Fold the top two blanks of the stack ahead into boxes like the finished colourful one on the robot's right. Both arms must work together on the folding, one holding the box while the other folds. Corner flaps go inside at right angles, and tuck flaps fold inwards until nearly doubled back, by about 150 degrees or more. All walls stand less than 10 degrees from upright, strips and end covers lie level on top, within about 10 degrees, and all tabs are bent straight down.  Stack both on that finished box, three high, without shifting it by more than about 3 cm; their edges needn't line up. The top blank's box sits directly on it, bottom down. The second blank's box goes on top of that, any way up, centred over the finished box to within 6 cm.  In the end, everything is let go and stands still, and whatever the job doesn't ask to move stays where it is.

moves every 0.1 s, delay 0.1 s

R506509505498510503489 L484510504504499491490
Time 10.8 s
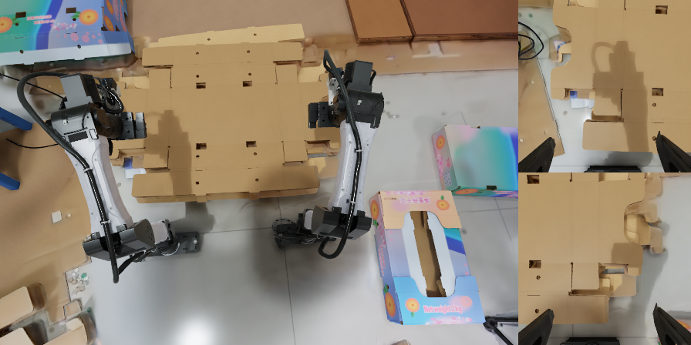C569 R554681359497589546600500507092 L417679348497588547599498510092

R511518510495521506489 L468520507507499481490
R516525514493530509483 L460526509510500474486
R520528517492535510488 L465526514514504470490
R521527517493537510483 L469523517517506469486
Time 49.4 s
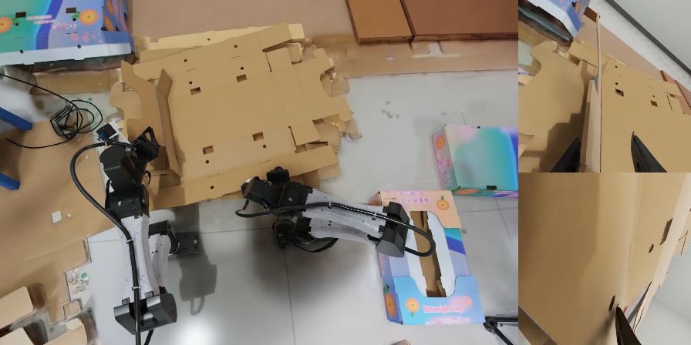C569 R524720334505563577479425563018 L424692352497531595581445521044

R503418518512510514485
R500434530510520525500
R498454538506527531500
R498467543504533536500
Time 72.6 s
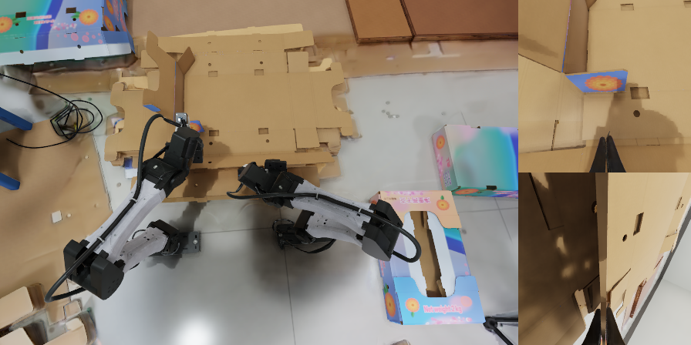C569 R523722341515563576497423564003 L451708353495566575600502505000

L473492473499499499500
L476496474
L477496474498502500500
L475497472497503500500
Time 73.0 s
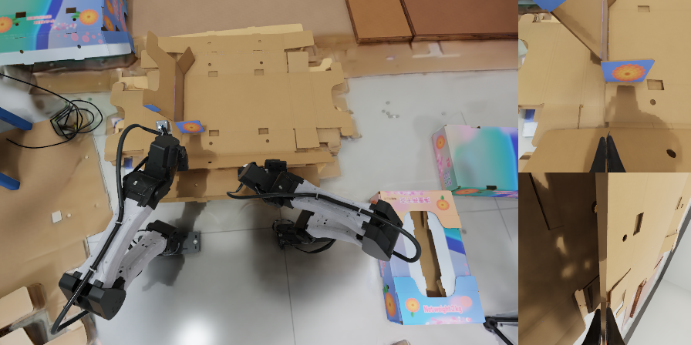C569 R523722341515563576497423564003 L441705345493566575600500509000

L478497474498503500500
L481499473498505500500
L482504470497505500500
L486505473498506501500
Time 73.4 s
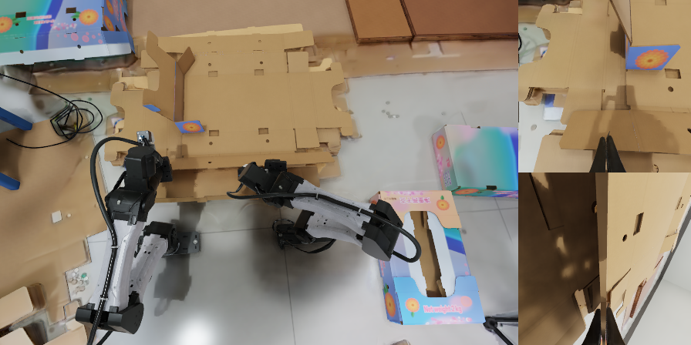C569 R523722341515563576497423564003 L431704335490568573599500513000

L496514476499508501500
L503524476500508500500
L505527478499507500500
L503529491500506500500
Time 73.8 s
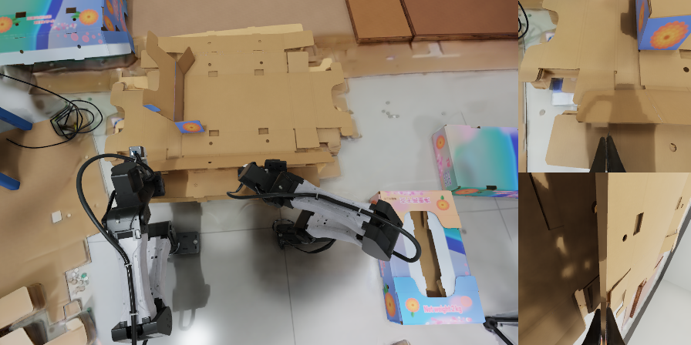C569 R523722341515563576497423564003 L427711326491569572599500512000

L502530502501505500500
L502528505500504500500
L502520509501504500500
L500513512
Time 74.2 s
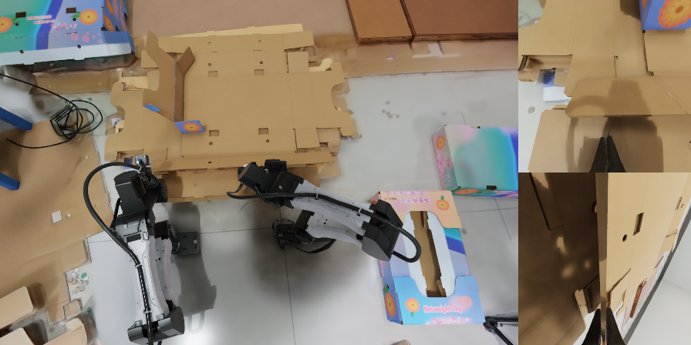C569 R523722341515563576497423564003 L427721326493569572600500509000

L499511511
L500511509
L500509507
L500507506
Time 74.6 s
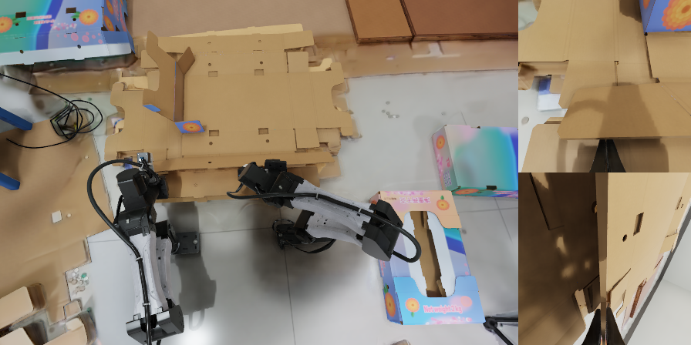C569 R523722341515563576497423564003 L426724331494568573600500508000

L501507506
L501507506
L500508505
L500506504
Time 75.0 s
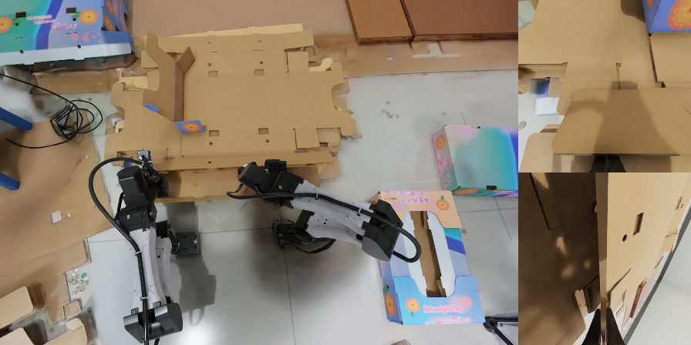C569 R523722341515563576497423564003 L425726333494568573600500508000

L501504502
hold
hold
hold
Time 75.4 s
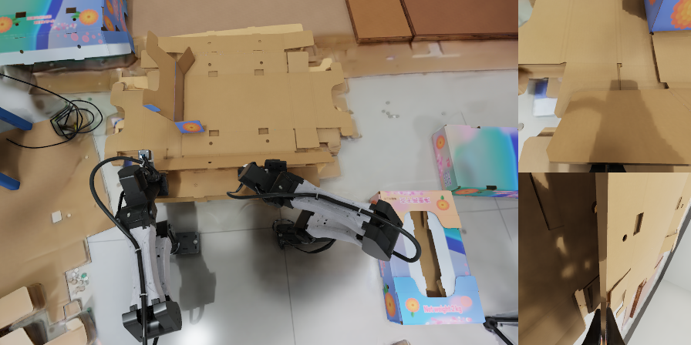C569 R523722341515563576497423564003 L425727334494568573600500507000

L499488512
L497476525
L502461533
L507449536503498501500
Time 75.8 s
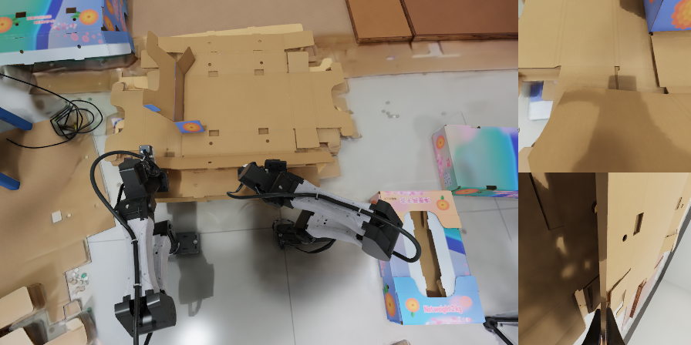C569 R523722341515563576497423564003 L426726338497571570600499505000

L517450533504497501500
L523454530504495501500
L531464523504494500500
L534470519504492500500
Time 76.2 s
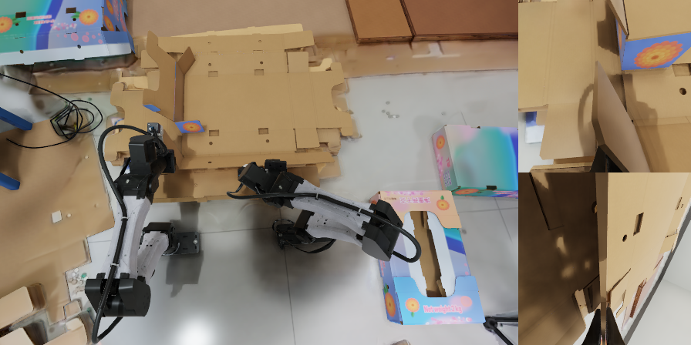C569 R523722341515563576497423564003 L435715348500572570600501500000

L536479511504491500500
L537484507504490499500
L536494500505490499500
L535499496505490498500
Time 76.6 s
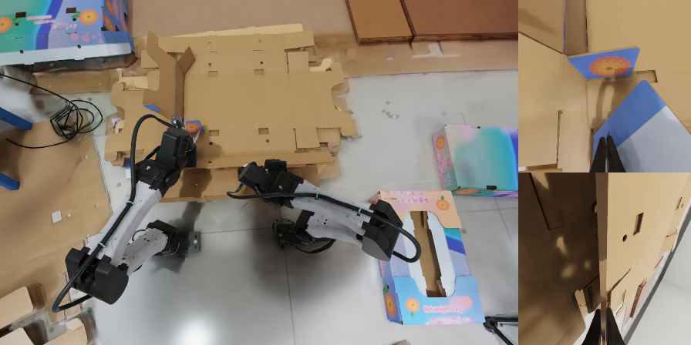C569 R523722341515563576497423564003 L451713351499573569600502498000

L529508489505490498500
L524516484505490498500
L509513488504490499500
L498506496504491499500
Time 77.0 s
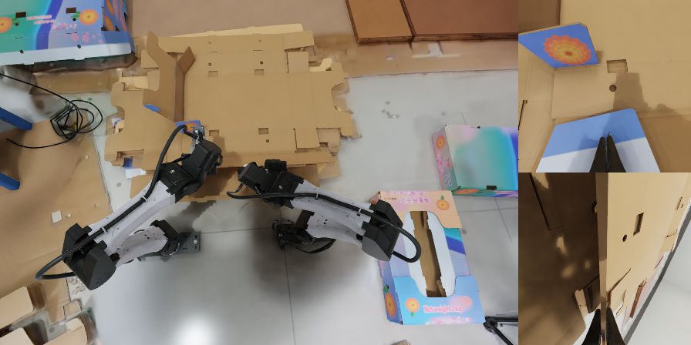C569 R523722341515563576496424564003 L463718346498571570600502500000

L491486509503493499500
L487472517501496500500
L497461533494505501500
L511454545489515500500
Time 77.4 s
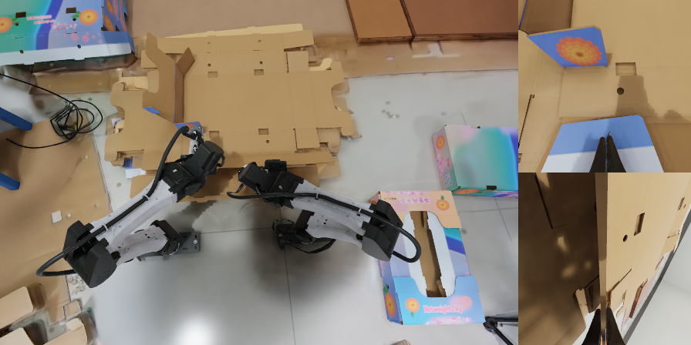C569 R523723341515564576496424565003 L461716348493572570600502507000

L523458551484524500500
L527464550481529499500
L525481556482527498500
L521497561485524498500
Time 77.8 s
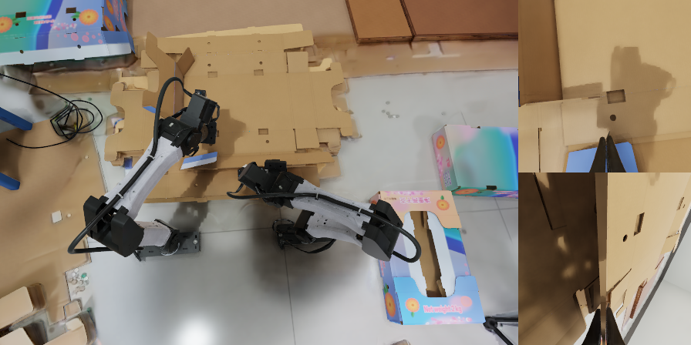C569 R523723341514564576496424565003 L464705365501584554600504492000

L512519559488517499500
L505531556491512499500
L500536554493507499500
L497536556494505500500
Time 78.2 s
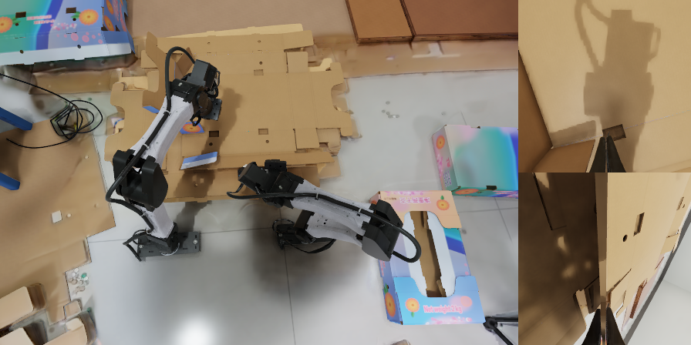C569 R523723341514564576497424565003 L467714385507592538597501478000

L498527541497504499500
L499520524500503499500
L501511515502502498500
L500511511502502499500
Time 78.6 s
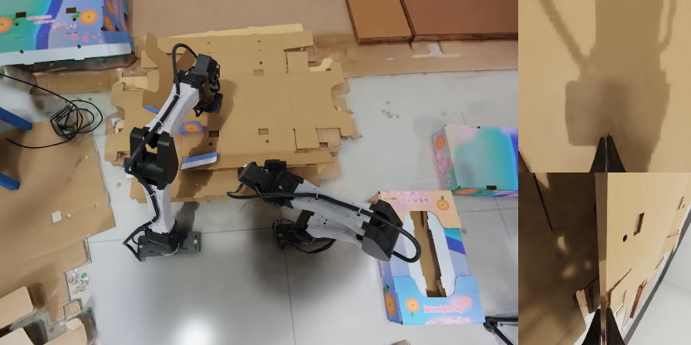C569 R523723341514564576497424565003 L466726396508594534597500475000

L498521508
L496528506
L495522502
L495514500
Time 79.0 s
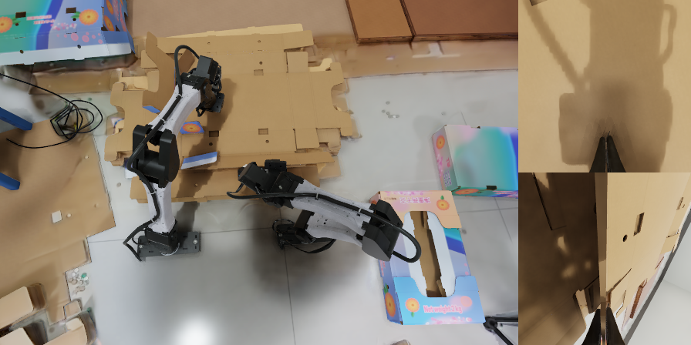C569 R523722341514564576497424565003 L467730400509593536597500474000

L495507500
L495507500
L495507500
L495507500
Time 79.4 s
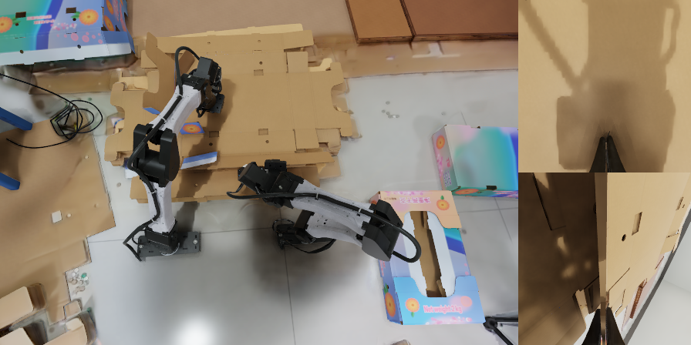C569 R523722341514564576497424565003 L467731400509593536597500474000

L495507500
L496507499
L497507499
L497506499
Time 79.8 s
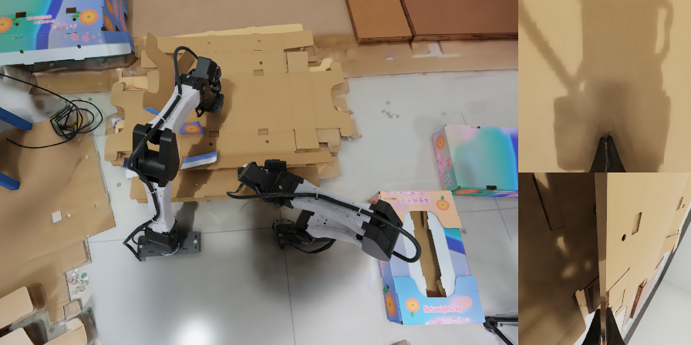C569 R523722341514564576497424565003 L467731400511593535596499473000

L497506499
L497506499
L497506499
L497506499
L497506499
L497506499
L497505499
L497506499
L497506499
R500500500500500500514 L497506499
R500500500500500500510 L497506499
R500500500500499500506 L497505499
R497503498498498501500 L497506499
R497504497497498501500 L497506499
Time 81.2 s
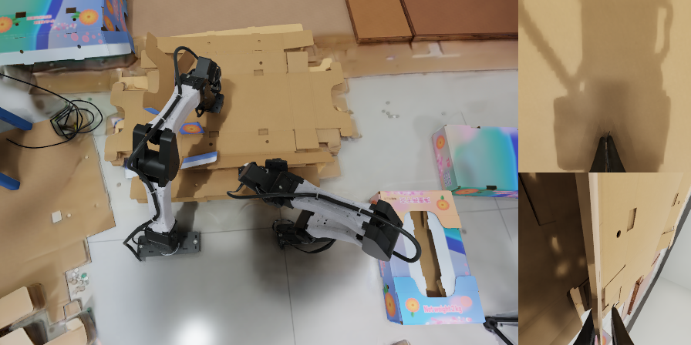C569 R524721342516561578497422562013 L467731400511593535596499473000

R497505497497498501500 L497506499
R497505497497498501500 L497506499
R498504498497499501511 L497505499
R499503498498499500511 L497506499
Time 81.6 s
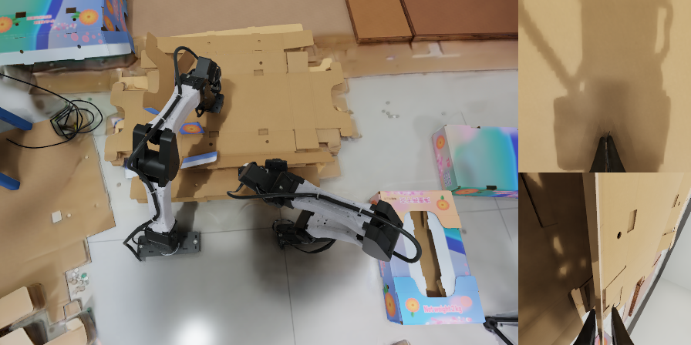C569 R523722342515562577497422563015 L467731400511593535596499473000

R499502499499499500505 L497506499
L497505499
L497505499
L497506499
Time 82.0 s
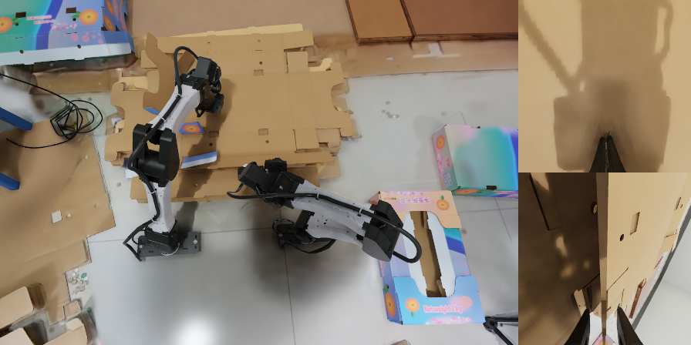C569 R523722341514563576497423564023 L467731400511593535596499473000

R498490486 L497505500
R496479473 L497506499
R503475482502508513500 L497505499
R509476499504518527500 L497506499
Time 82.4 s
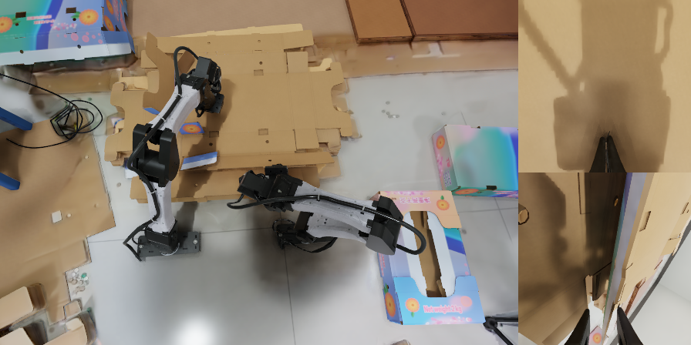C569 R524720335514565574490426567023 L467731400511593535596499473000

R521484504502522531495 L497505499
R524486504499521531495 L497506499
R522489503498519531494 L497505499
R520491502497517530500 L497506499
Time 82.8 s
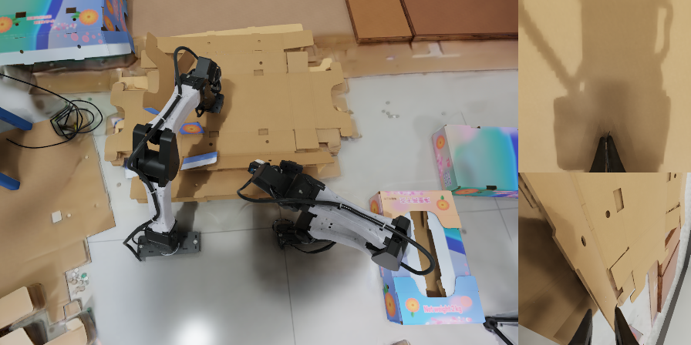C569 R531714336510567574529427562017 L467731400511593535596499473000

R519493501495515529495 L497505500
R517494501495513529500 L497505499
R514493501496510530500 L497505499
R510491501497508531500 L497506499
